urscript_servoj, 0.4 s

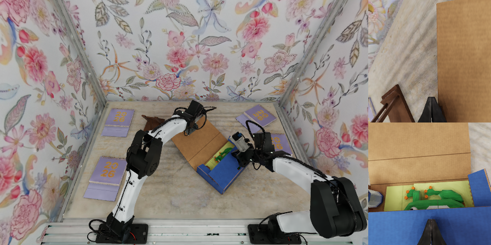R joints 10 80 40 -13 -23 -23, 323 -179 89, 49 49 -73, 67 -74 -5, 0. L joints -32 132 111 -38 -19 25, 507 44 87, 60 1 -80, -63 -61 -48, 0. Camera -136 65 878, 64 -1 -77, 0 -100 1
servoj([0.1804, 1.3895, 0.6998, -0.2211, -0.3975, -0.3942]) # right
rq_move(255) # right
servoj([-0.5622, 2.3031, 1.9361, -0.6561, -0.3323, 0.4302]) # left
rq_move(255) # left

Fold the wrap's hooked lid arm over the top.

servoj([0.1849, 1.4318, 0.6707, -0.1425, -0.3345, -0.3847]) # right
servoj([-0.5559, 2.3027, 1.9420, -0.6510, -0.3198, 0.4318]) # left
